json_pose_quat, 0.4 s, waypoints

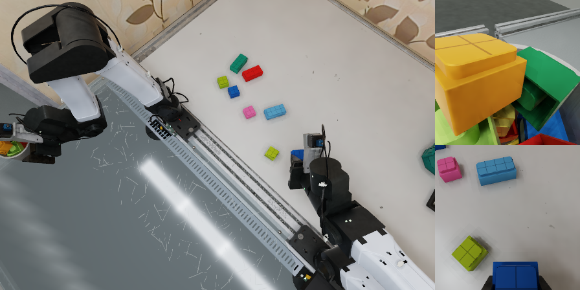R 145 -71 79, 48 56 -68, 76 -65 0, 31. L -368 500 77, -76 55 -34, 56 83 7, 88. Camera -119 -24 714, 20 21 -96, 71 -71 -1
{"right": {"position": [0.145, -0.071, 0.079], "rotation": [0.167, -0.833, -0.381, -0.365], "gripper": 0.031}, "left": {"position": [-0.368, 0.500, 0.077], "rotation": [0.540, -0.220, -0.788, -0.197], "gripper": 0.088}}

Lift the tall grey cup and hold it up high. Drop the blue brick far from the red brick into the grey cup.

{"right": {"position": [0.151, -0.067, 0.134], "rotation": [0.204, -0.787, -0.475, -0.337], "gripper": 0.000}, "left": {"position": [-0.373, 0.484, 0.094], "rotation": [0.533, -0.253, -0.758, -0.278], "gripper": 0.047}}
